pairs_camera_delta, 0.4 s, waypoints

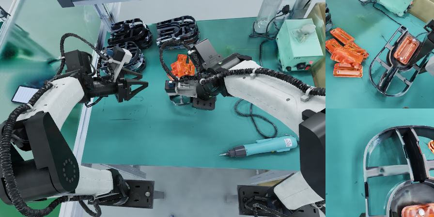R 103 -30 679, -20 22 95, 11 -96 25, 21. L -66 -87 652, 90 -19 40, 42 62 -66, 44. Camera 702, -14 -38 -91

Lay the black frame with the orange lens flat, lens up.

R: position x=+16 y=+28 z=+18 rotation rx=-4.5 ry=+3.0 rz=+0.0 grip=-21 | L: position x=+1 y=-6 z=+7 rotation rx=+10.8 ry=-5.1 rz=+8.8 grip=-1
